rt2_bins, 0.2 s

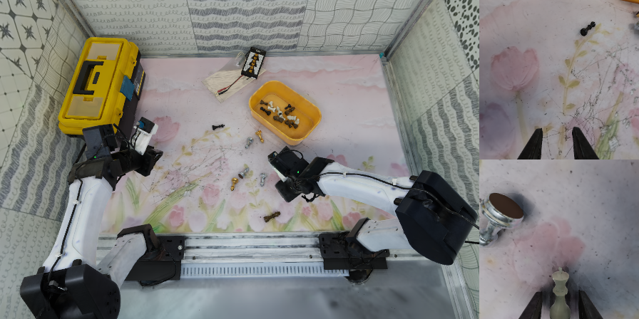R 182 -121 15, 16 10 -98, 57 -82 1, 32. L 267 285 130, 54 -32 -77, -50 -86 1, 27. Camera -36 24 838, 36 1 -93, -1 -100 -2

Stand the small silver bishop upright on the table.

0 128 131 141 128 133 119 157 128 128 128 128 128 128 173
